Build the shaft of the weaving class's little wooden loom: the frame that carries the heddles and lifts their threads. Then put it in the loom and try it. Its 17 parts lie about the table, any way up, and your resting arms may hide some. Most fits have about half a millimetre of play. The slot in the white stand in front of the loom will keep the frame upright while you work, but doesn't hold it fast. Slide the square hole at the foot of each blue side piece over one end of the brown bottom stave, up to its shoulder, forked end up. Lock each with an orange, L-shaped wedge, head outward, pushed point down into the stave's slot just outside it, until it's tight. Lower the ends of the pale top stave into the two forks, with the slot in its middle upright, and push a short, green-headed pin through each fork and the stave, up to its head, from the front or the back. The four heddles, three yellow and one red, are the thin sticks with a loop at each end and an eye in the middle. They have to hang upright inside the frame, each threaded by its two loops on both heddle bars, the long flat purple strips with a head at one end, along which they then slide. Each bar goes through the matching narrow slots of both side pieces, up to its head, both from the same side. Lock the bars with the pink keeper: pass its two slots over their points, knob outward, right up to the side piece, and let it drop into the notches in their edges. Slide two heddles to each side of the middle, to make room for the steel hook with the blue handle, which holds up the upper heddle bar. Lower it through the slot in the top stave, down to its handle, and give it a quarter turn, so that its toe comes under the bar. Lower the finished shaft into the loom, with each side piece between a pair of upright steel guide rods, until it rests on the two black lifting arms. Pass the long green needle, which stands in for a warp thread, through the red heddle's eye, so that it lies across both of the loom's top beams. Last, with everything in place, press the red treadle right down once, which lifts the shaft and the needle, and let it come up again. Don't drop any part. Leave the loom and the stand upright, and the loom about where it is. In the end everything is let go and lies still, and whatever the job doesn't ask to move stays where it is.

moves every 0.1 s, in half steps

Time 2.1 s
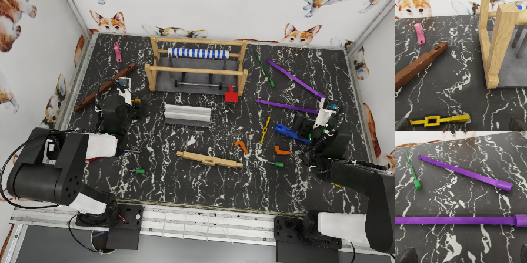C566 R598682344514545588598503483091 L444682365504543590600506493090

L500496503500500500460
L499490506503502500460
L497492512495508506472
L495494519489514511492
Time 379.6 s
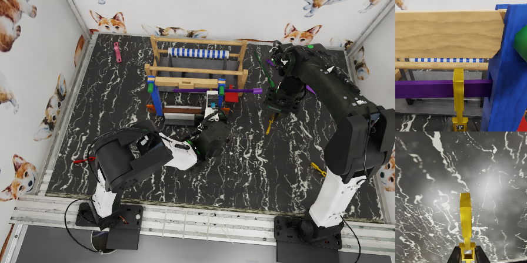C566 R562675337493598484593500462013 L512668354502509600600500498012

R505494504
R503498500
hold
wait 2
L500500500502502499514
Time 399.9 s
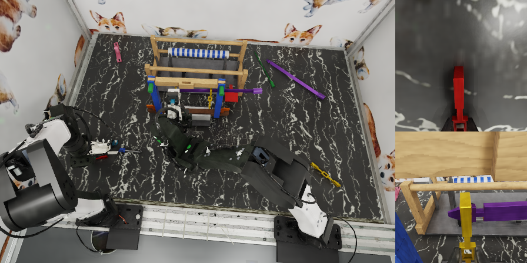C566 R484668353501517599600500499013 L409700311493600496522498402012

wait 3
L496494505503500500490
L496488508
R507500499 L498480507
R512500499 L500472503
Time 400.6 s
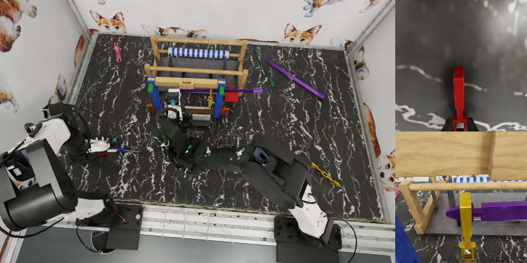C566 R485669353501517598600500499013 L408699313492600499522501402012

R522500498501498502490 L504466492
R526498500 L506460485
R533496500 L506442488495498504490
R535494503 L504428492496496508490
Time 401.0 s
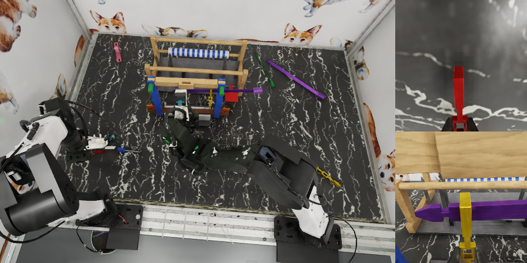C566 R490669353501517598600500499013 L407694314490599500522502403012

R531494501 L503436508504492515490
R523494500 L505450519511490517490
R517496499 L505466526513488517490
R514500499 L500468536519486518490
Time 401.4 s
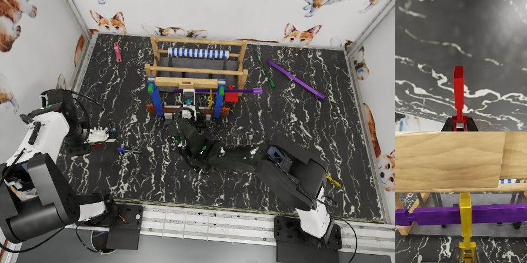C566 R495668353501517599600500499013 L407688319482598504525508403012

R521500501 L500470553526484520490
R526500500 L504470560529484518490
R526498500 L507472561529484518490
R523498500 L509474551527486512490
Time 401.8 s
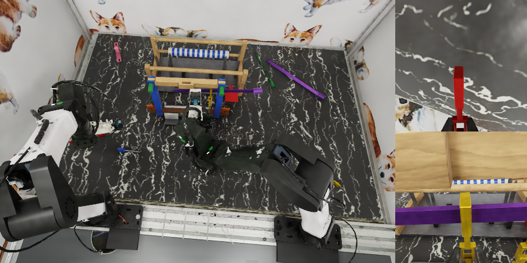C566 R500668353501517599600500499013 L409686326474596514528521406012

R518498501 L512480541522490506490
R516500501 L510482533518492504490
R513502500 L510484525514494502490
R508502501 L508486519511496501490
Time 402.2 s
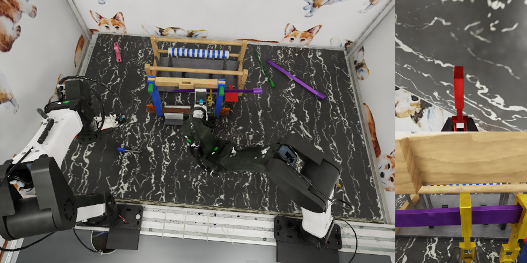C566 R503668353501517599600501499013 L411685331472594520530528409012

R507502499 L504488512508498501490
R510504500 L502488509506498501490
R514506499 L501488504
R516506501499500498490 L501490504
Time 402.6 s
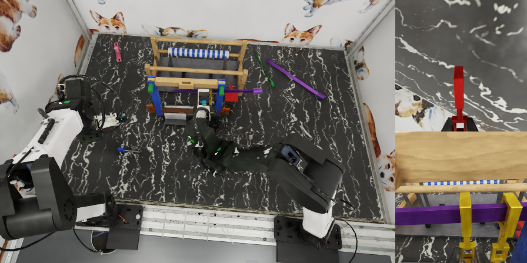C566 R505668353501517599600500499013 L411685332472594521531530410012

R508504501 L501490504
L501490504
L501490504
R497504500 L501490504
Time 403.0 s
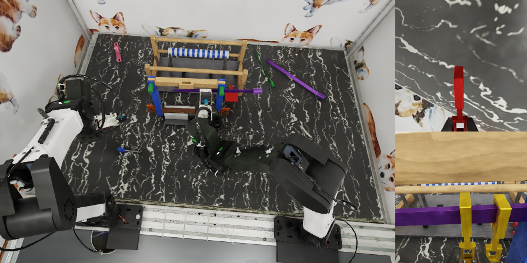C566 R506668353501517599600500499013 L411685332472593521531530410012

R497504500 L501490504
R497504500 L501492502
R497504500 L502494499
R497504500 L500496497
R497504500 L500496497
L500496497
L500496497
L500496497
L500496497
L500496497
L500496497
